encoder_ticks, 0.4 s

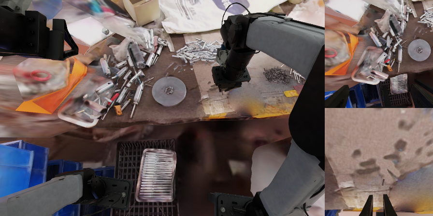R joints 13 118 89 -63 0 1, 371 -146 41, -2 -1 -100, 21 -98 1, 16. L joints 13 77 98 -83 6 12, 276 274 301, 48 0 -88, -1 -100 -1, 92. Camera 53 1 545, 40 10 -91, 12 -99 -6
2192,3388,3062,1335,2052,2055,16,2198,2921,3159,1102,2121,2187,92

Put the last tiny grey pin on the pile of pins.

2167,3402,3048,1361,2051,2115,17,2198,2921,3159,1102,2121,2187,92
